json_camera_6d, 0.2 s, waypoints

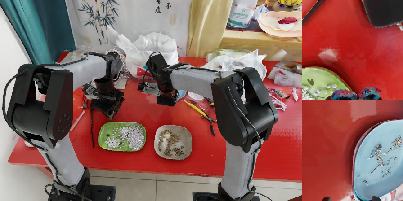R 72 -18 812, 12 18 98, 21 -97 15, 42. L -149 48 765, 0 64 77, 51 -66 55, 41. Camera 699, 0 -60 -80
{"right": {"position": [0.072, -0.018, 0.812], "rotation": [-0.971, -0.183, 0.155, 0.206, -0.967, 0.148], "gripper": 0.042}, "left": {"position": [-0.149, 0.048, 0.765], "rotation": [-0.861, -0.392, 0.325, 0.509, -0.664, 0.549], "gripper": 0.041}}

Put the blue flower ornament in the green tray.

{"right": {"position": [0.071, -0.018, 0.812], "rotation": [-0.970, -0.190, 0.153, 0.212, -0.967, 0.143], "gripper": 0.042}, "left": {"position": [-0.148, 0.075, 0.739], "rotation": [-0.934, -0.282, 0.219, 0.357, -0.745, 0.564], "gripper": 0.000}}
